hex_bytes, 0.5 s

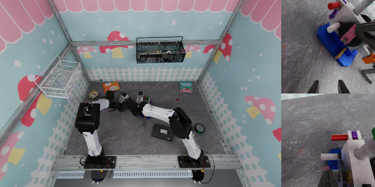R 1 769 518, 15 62 77, 98 -1 -18, 3. L -94 809 508, 84 51 17, 45 -51 -73, 28. Camera 876, 0 78 63, 100 0 0

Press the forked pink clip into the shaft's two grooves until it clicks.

8067FC7D780B7F7821D48800800800800800800B26
